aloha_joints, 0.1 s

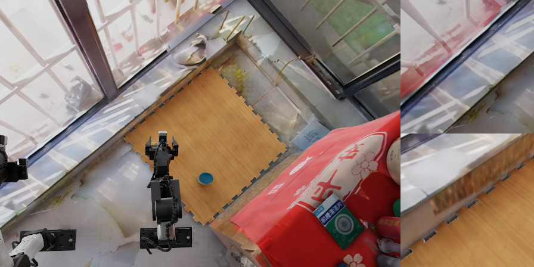R joints 4 113 27 56 3 3, 406 -208 248, 86 1 -51, 1 -100 -1, 89. L joints 12 78 98 -83 5 11, 281 276 557, 47 1 -88, 0 -100 -1, 94. Camera 166 -190 1747, 17 -12 -98, -1 -99 12
[0.207, 1.359, 1.715, -1.446, 0.087, 0.196, 1.00, 0.071, 1.981, 0.466, 0.980, 0.055, 0.045, 0.95]

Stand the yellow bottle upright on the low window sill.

[0.207, 1.359, 1.715, -1.446, 0.087, 0.196, 1.00, 0.070, 1.977, 0.465, 0.986, 0.051, 0.031, 1.00]
